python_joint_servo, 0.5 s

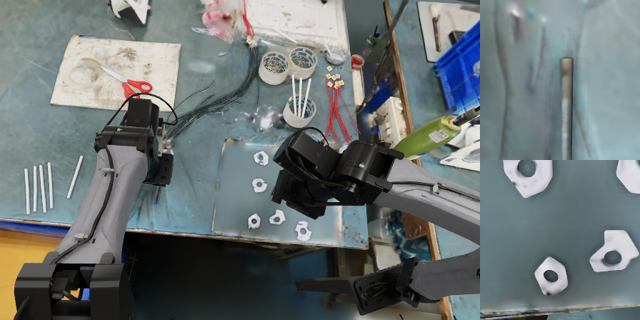R joints 43 96 82 -65 -1 78, 247 -66 133, 12 15 -98, -55 -81 -19, 56. L joints -15 112 88 -57 1 3, 389 204 70, 14 -5 -99, -32 -95 0, 32. Camera 128 152 744, 35 -22 -91, -26 -96 13
right.servo_j([0.755, 1.673, 1.433, -1.126, -0.012, 1.355])
right.gripper.move(0.056)
left.servo_j([-0.267, 1.948, 1.531, -0.991, 0.021, 0.057])
left.gripper.move(0.032)

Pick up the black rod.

right.servo_j([0.668, 1.900, 1.626, -1.087, 0.008, 1.259])
right.gripper.move(0.055)
left.servo_j([-0.272, 1.958, 1.527, -1.004, 0.015, 0.053])
